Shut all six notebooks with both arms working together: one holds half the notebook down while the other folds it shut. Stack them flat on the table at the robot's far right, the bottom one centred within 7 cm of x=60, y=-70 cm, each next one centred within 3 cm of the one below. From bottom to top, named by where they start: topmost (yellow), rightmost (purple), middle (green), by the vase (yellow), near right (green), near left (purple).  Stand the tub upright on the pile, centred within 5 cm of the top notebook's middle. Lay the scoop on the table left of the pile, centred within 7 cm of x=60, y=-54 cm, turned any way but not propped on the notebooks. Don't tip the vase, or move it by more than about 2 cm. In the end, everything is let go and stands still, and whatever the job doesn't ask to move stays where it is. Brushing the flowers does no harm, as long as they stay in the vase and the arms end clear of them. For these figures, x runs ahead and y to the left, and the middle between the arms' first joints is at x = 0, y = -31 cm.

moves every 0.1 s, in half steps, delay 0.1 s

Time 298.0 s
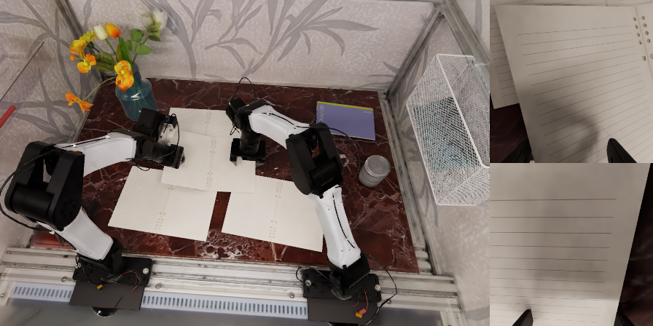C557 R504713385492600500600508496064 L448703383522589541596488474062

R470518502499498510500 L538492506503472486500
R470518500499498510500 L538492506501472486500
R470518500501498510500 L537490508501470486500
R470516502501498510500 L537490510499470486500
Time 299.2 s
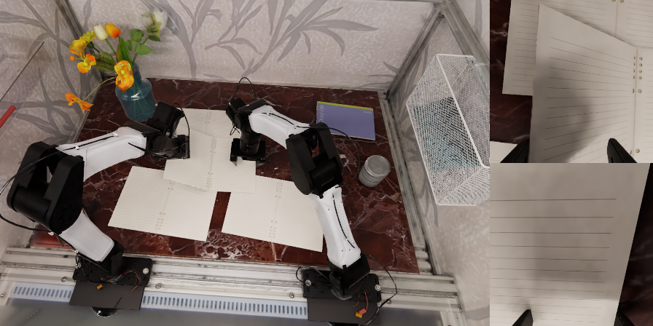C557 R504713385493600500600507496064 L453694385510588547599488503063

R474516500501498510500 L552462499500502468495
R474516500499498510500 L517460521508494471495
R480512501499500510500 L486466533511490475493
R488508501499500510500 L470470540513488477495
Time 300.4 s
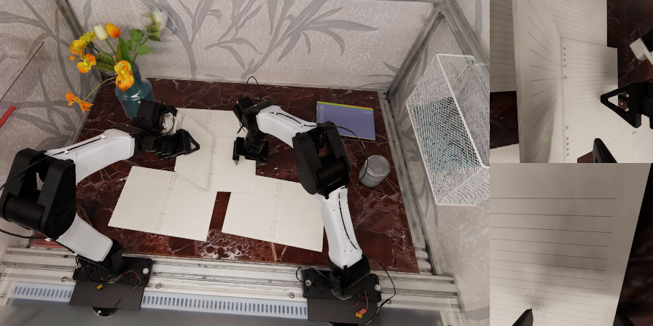C557 R504712384481598499598518497064 L465688383554575538582444495040

R538482504502502526500 L461496526512486507500
R536482504502502532500 L457498527513486509500
R530480504502502536500 L455500527513484509500
R524480503502500540500 L461500524511486511500
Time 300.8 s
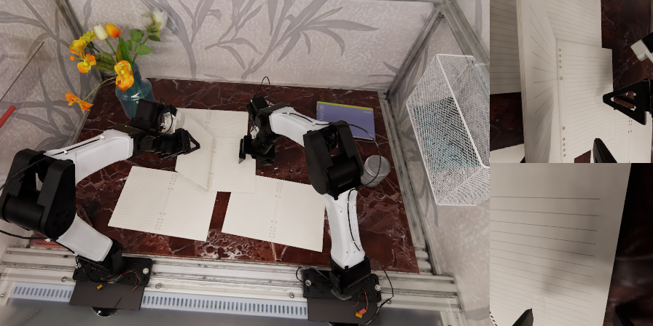C557 R507711385465594500594535497064 L464687384556573539581442494040

R518480503502500542500 L471502520509488512500
R516484503504500530500 L481502513507492510500
R514486503505500516500 L486502509502494506500
R512490503 L492502502
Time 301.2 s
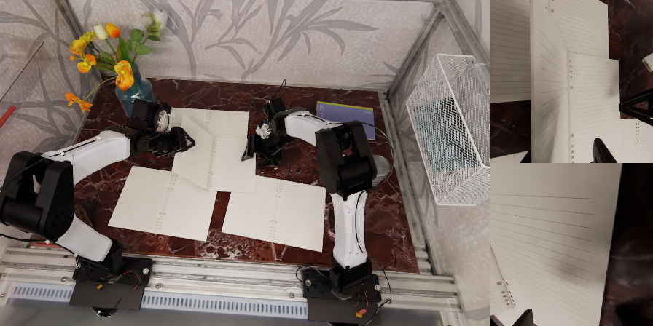C557 R508709385447585499585553496064 L461687386551573545583445495040

R514492501 L496502500
R516494503
R516494503
R514494501
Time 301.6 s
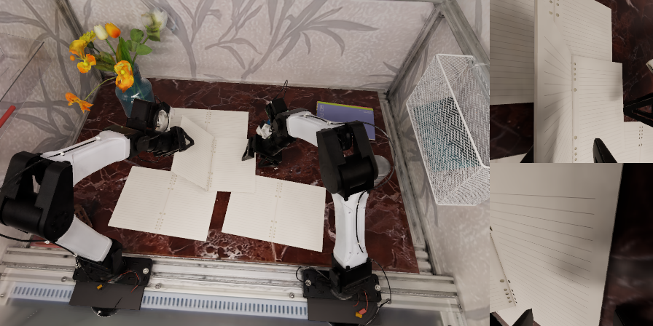C557 R508709385445584500584555496064 L460687387550574546584446496040

R512494501
R510492503
R510492503
R508492504
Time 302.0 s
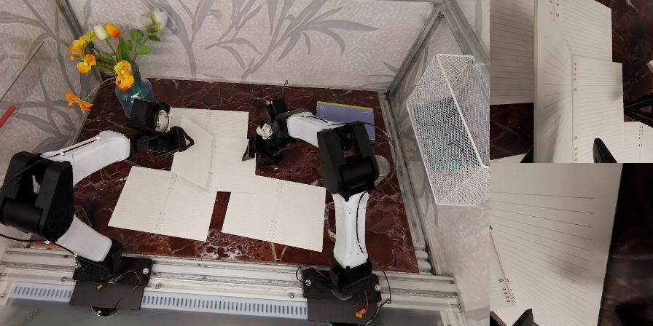C557 R508709385445584500584555498064 L460687387549574546584446496040

R504492502
R500492500
R496492500
R494492500
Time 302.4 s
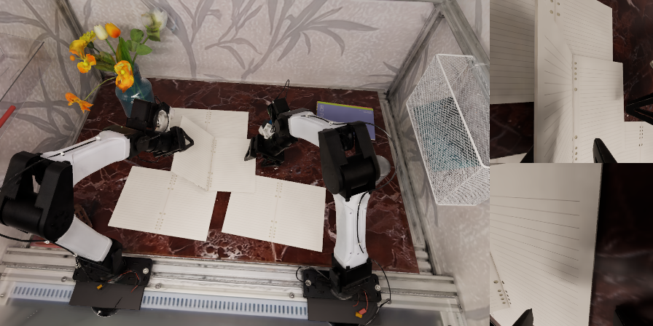C557 R510709385448585501585552497064 L460687386549574546584446496040

R494492500
R494492502
R494492502
R492492502
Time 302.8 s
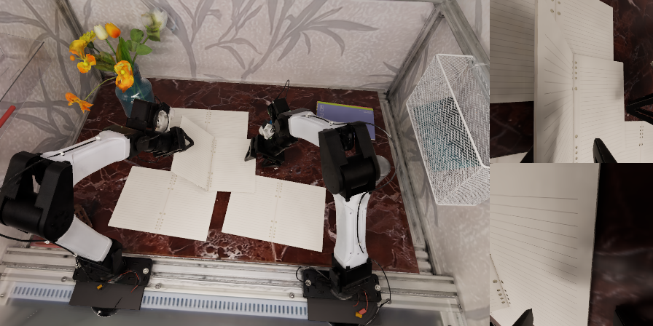C557 R510709385448585501585552497064 L460687386549574545584446497040

R494492502
R494494502
R494496502
R494498502
R496498500
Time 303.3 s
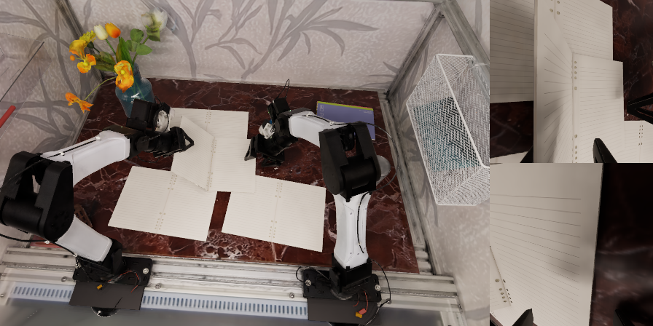C557 R510708385447585501585553497064 L460687386550574545584446497040

hold
hold
hold
R496500502 L496498502502498498490
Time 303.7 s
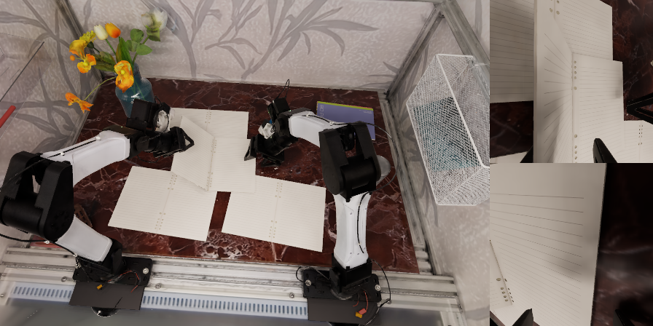C557 R510708385447585501585553497064 L460687386550574545584446496040

R494500504 L492496502502496496490
R492502504500498500500 L492496502502496496476
R490502507 L494498502502498498481
R488502507 L498498500502498498478
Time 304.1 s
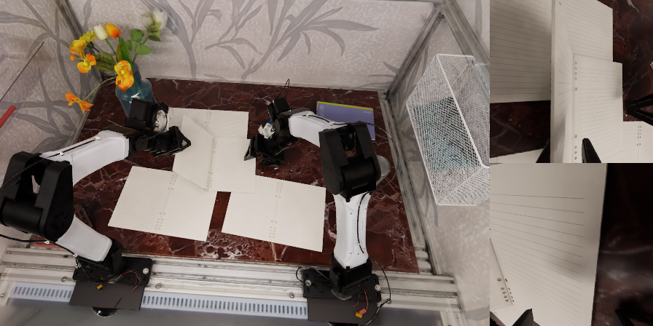C557 R510708385447585501585553497064 L459687387550574545583445498017

R486506505 L498498500502498500487
R488510501 L498488492512498499500
R490514499 L497480482520498499500
R494516496494498498500 L497472476528498498500
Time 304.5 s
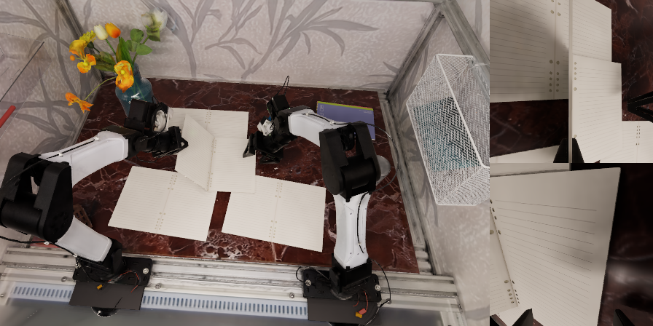C557 R509706386446584503584554498064 L459687385551573546583444497002

R494518496494498498500 L497468480534498500499
R494518496494498498500 L502474494528498500498
R496520496496498498500 L502484506520498501498
R488522495496498498500 L503492514514498501498
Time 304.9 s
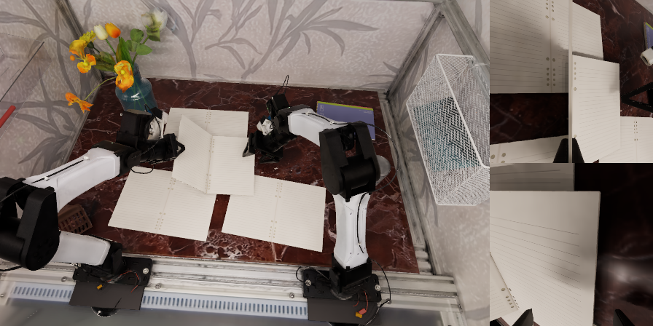C557 R508706387446584502584554498064 L458683381551567554582444492002

R480520495 L501496512510498501498
R474514498 L501498510508498502498
R472506504 L500498508508498502498
R476498507 L500500508506498502498
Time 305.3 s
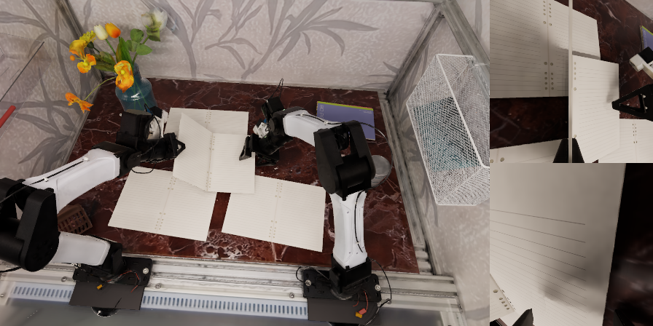C557 R505708385446584499584554498064 L458683381551565556582444490002

R479494509 L500500506
R483480509 L499504510498500502498
R482466505 L501508514492500500498
R480450501 L503514520484502499498
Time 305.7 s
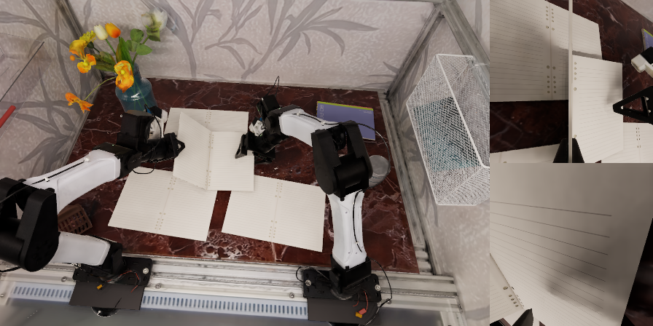C557 R502706386446584500584554499064 L458683382549565558583445491002

R476438501500500502500 L507518522478504499498
R476448497 L507516514480504499498
R472448496500500508500 L508514508484506499498
R469450492501500510500 L506512502486506499498
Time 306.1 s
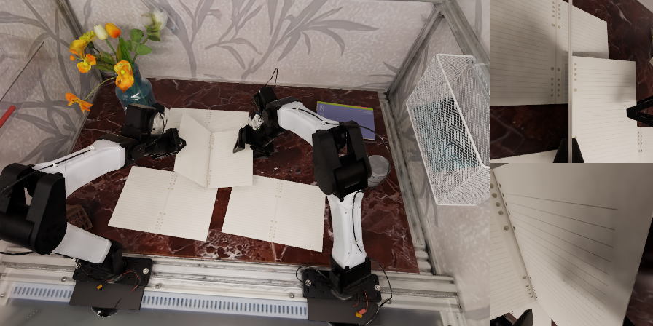C557 R501700387447585500585553498064 L458685386548569553584445495002

R470444496501500512500 L506512502484506499498
R472442498503500512500 L506512500484506497498
R478448499503500510500 L504510498486504497498
R482454497503500510492 L504508494488504497498
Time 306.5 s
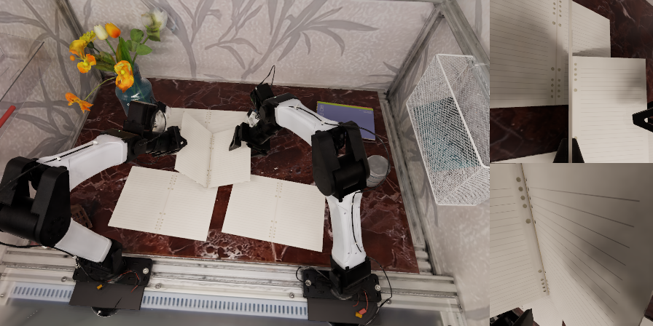C557 R497697386445583499583555497064 L459686387548571551584445497002

R484456497505500510492 L504506494490504499498
R482456499505500512500 L504506494490504499498
R480452501505500512500 L504506494490504499498
R480450501507500514500 L504506492492504498498
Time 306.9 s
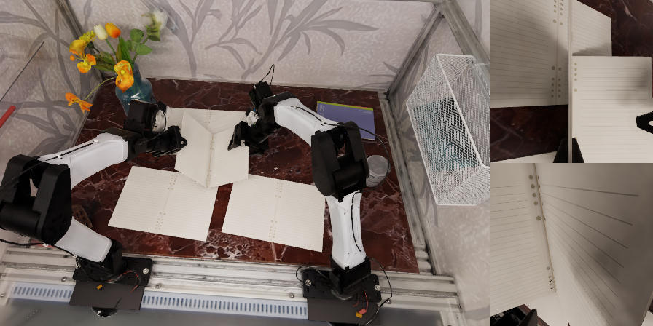C557 R496695386443582497582557496057 L459686387548572549584445498002

R482452503507500512500 L504502492494504498498
R488460503509500510482 L504500494
R492462506508500508482
R492462506510500507490
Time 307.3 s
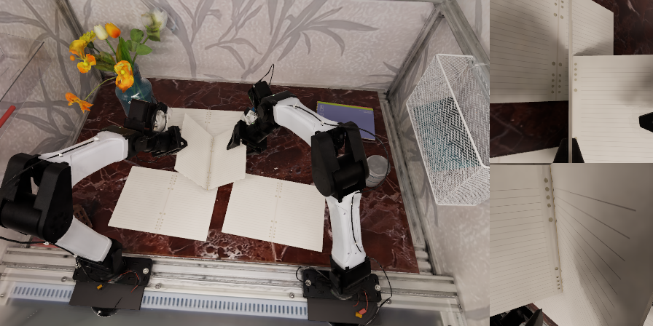C557 R494694385441581496581559495044 L459687387549573547583445499002

R492464506510500507500
R494464506510500507500
R494468506508500506500
R498480504506500504500
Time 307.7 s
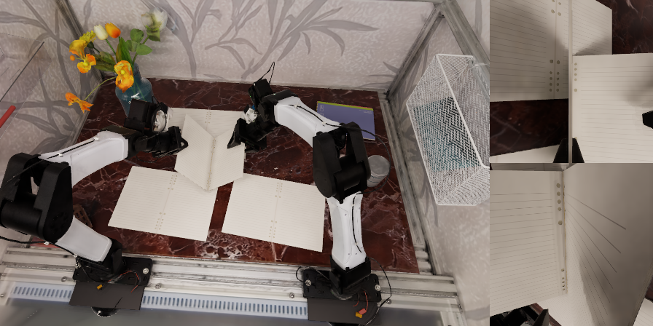C557 R494690386439579499579561497039 L459687386550573546583444498002

R500496502 L498500504
L498500504
R500504500 L498500504
R502506498 L498500502
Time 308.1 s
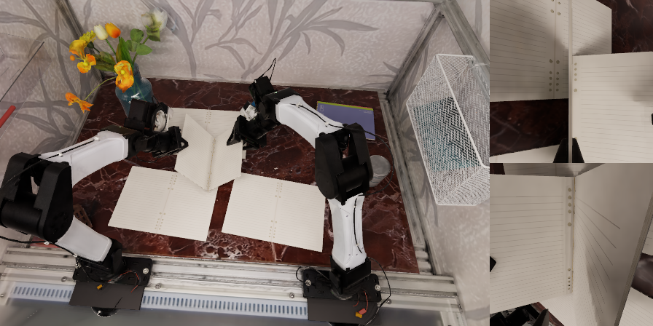C557 R493688386438578500578562498039 L459687386551573545583444498002

R502506498
R502506498 L496500502
R502506498
R502506498
R502504498
R502504498
R502504498
hold
R502502498498500498462
R500500500498500498462
R500500500500500498484
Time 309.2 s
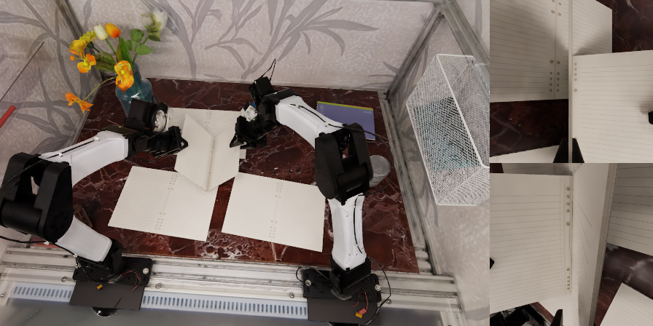C557 R493689386438579500579562498009 L459687386550573546583445498002

hold
hold
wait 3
L500500500500500500516
L500500500500500500516
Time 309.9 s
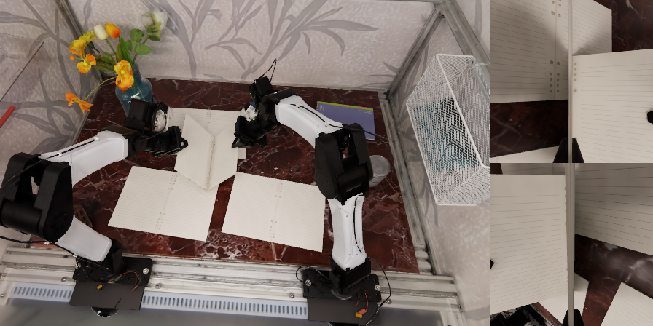C557 R493689386439579500579561497002 L459687387550573546583445498003

L500502498500500500513
R498500504 L502502496
R498500506 L502502496
R498500506 L502504496
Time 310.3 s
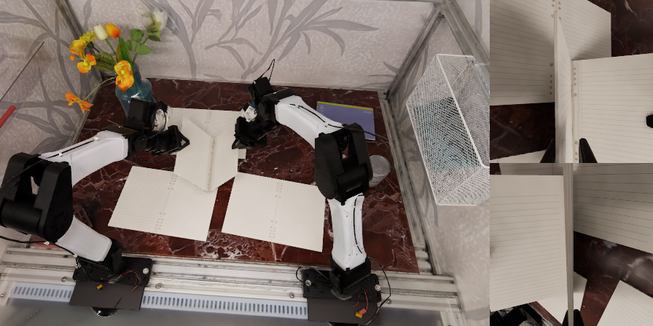C557 R493689385439579499579561499002 L459686387550573547583444497017

R498500506 L526486494498500498512
R498500506 L550468493498500498512
R498500506 L544468495498500498507
R498500504 L558460499500500494500
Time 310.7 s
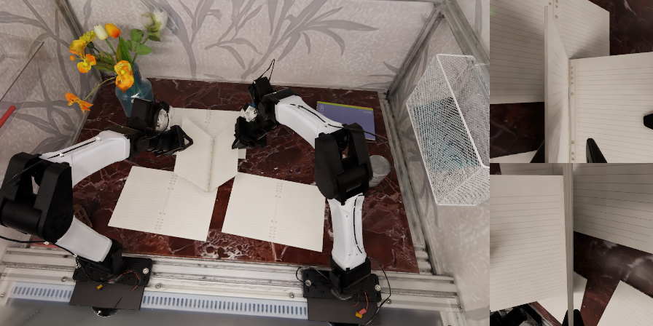C557 R493689386439579499579561499002 L462685387550573547583445497029

R498500504 L562462496498496494500
L550472495496496494500
L562476494496498494506
L560486496494496494506
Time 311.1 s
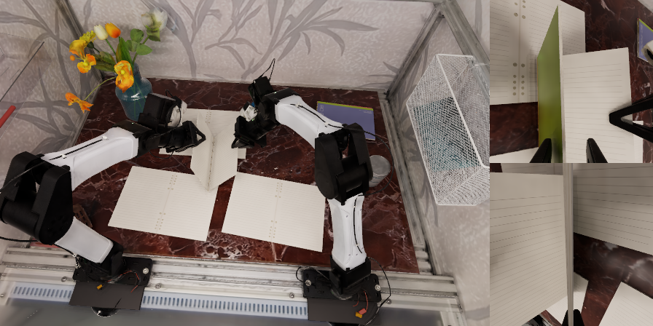C557 R493689386439579500579561499002 L472679386553570547581442495030

L552492499494496496500
L554498499494496496500
L546500501496496496500
L544500503498496496500
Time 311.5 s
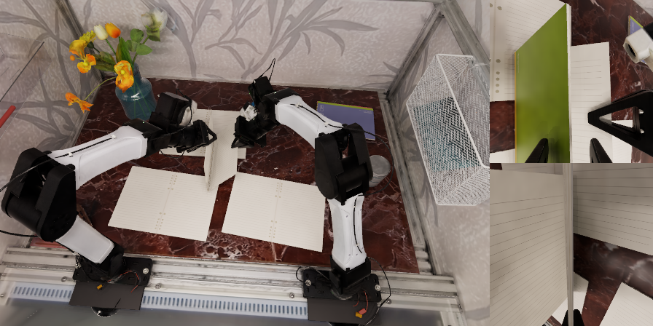C557 R493688386439579500579561498002 L480678385555570546580440496034

L540498506
L535496508
L527494508
L522496507
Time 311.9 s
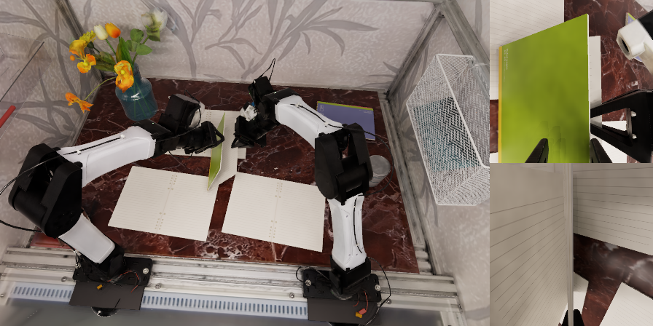C557 R493688386439579500579561498002 L485679385555570545580439497034

L522496507
L526498506
L528498506
L526498504
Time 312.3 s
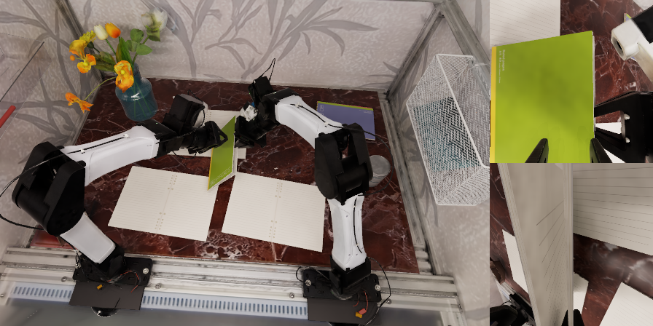C557 R493689386439579500579561498002 L487678385555570546579439497034

L520498505
L514496505
L510496505
L510498505
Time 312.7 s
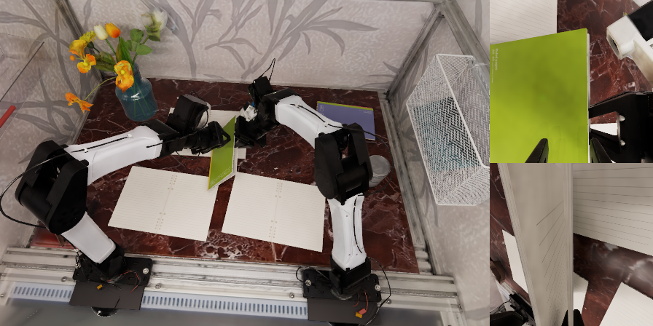C557 R493689386439579500579561498002 L489679385555570546579439497034

L510498505
L510498503
L508498504
L504498502
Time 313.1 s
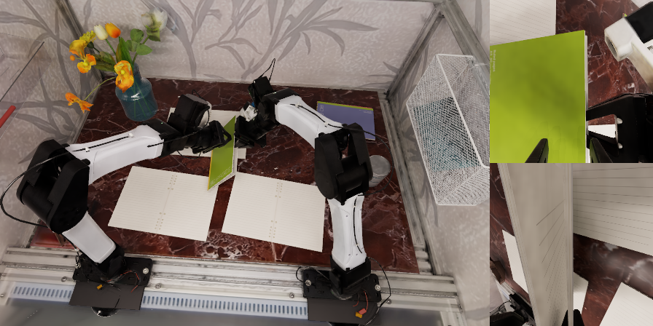C557 R493689386439579500579561498002 L490678385555570546579439498034

hold
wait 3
R500500500498500500507 L472490500
L446476501
L424464498
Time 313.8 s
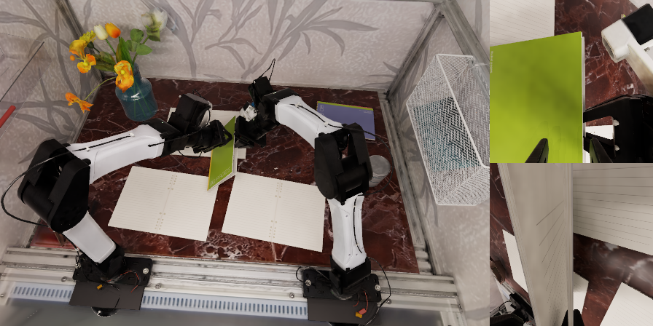C557 R493689386439579500579561498002 L489678386555570546579439498034

L434464496
R502496498 L433472490496510502505
R500494500 L431488488490516509505
R500492500 L417494493489518511500
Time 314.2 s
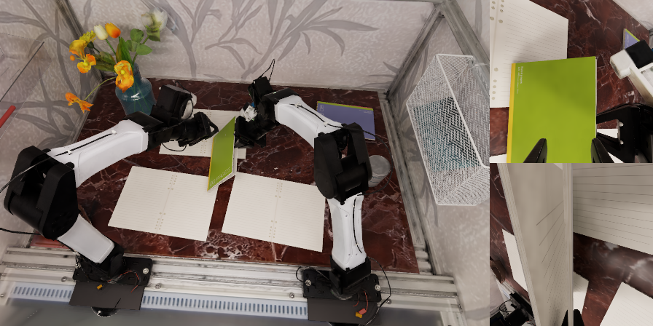C557 R493689386439579499579561498002 L478673389553570548580440500038

R504464502502502502500 L422504499487522517505
R510438503502506502500 L436522496483530519505
R512422503502506502500 L453536493479532521500
R539426514506520506500 L451556493473534526500
